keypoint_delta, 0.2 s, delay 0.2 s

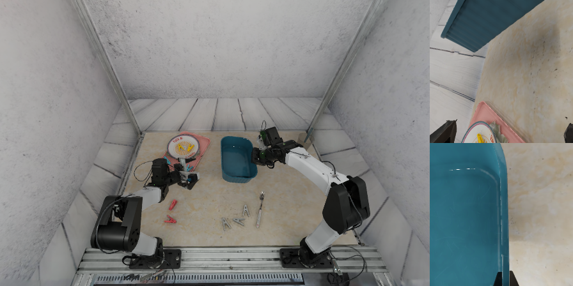R 179 703 521, -33 84 43, 93 37 0, 4. L -103 731 485, 76 32 57, 16 76 -63, 94. Camera 879, -1 74 67, 100 1 0

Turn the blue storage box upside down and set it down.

R500502502505504498497500498 L531500535525466504543414431
